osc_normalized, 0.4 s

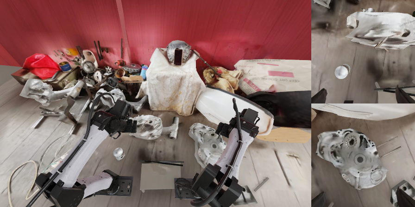R 227 -399 312, 40 -23 -89, -50 -86 0, 91. L 247 158 343, 46 -1 -89, -1 -100 0, 91. Camera -124 -36 943, 68 5 -74, 4 -100 -3

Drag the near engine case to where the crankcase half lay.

done
